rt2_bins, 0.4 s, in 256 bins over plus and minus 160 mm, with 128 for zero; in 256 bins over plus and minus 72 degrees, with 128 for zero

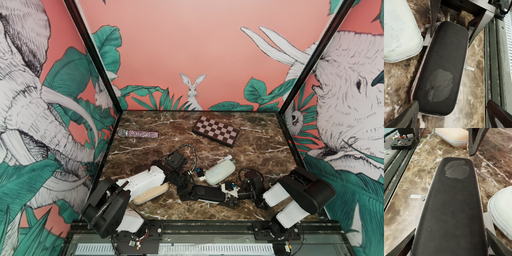R 150 -66 20, 6 90 -43, 100 -6 0, 77. L 155 61 73, -16 -66 -73, -95 -11 30, 85. Camera -129 87 894, 63 -2 -78, 0 -100 2

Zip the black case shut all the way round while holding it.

0 128 128 128 128 128 128 157 134 133 126 112 110 114 0
